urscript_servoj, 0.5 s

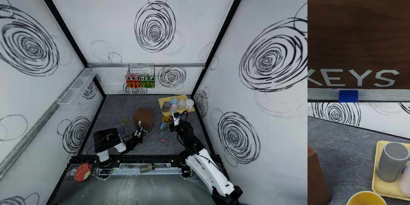R joints 27 30 34 -22 4 2, 241 -198 261, 88 36 -31, 38 -93 0, 30. L joints -63 106 16 57 -35 -21, 235 51 18, 82 -36 -45, -40 -92 2, 36. Camera -121 -57 892, 64 -1 -77, -1 -100 1
servoj([0.4637, 0.5323, 0.5994, -0.3890, 0.0674, 0.0321]) # right
rq_move(175) # right
servoj([-1.1016, 1.8561, 0.2816, 0.9990, -0.6108, -0.3697]) # left
rq_move(158) # left

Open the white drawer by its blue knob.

servoj([-1.0819, 1.9572, 0.2589, 1.2114, -0.6251, -0.2957]) # left
